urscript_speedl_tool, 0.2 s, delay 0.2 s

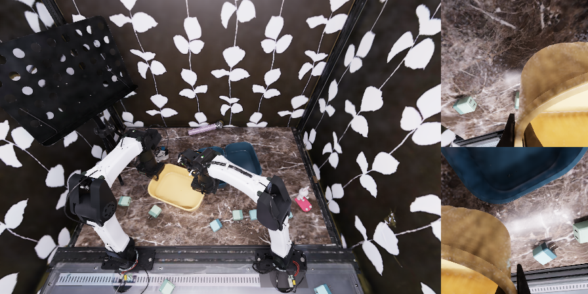R -61 735 358, -6 100 4, 96 7 -28, 8. L -290 734 423, 2 100 -10, 93 -5 -36, 8. Camera 875, 0 77 64, 100 0 0

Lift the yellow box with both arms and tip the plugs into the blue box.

speedl(in_tool([0.010, -0.011, 0.078, 0.02, -0.02, -0.02]), a=5) # right
rq_move(255) # right
speedl(in_tool([0.013, -0.026, 0.071, 0.00, -0.05, 0.00]), a=5) # left
rq_move(255) # left
